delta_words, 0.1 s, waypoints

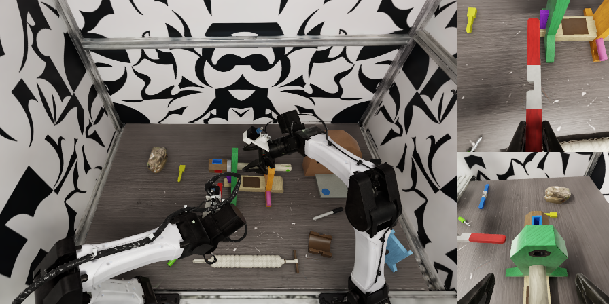R 58 694 536, -86 51 3, 4 1 100, 84. L -42 746 337, 7 79 61, 100 -2 -8, 15. Camera 882, 0 78 63, 100 0 0

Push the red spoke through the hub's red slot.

R up 1 tipleft 1 open 1 L left 1 up 6 away 15 tipaway 2 ccw 2 tipleft 1 close 15
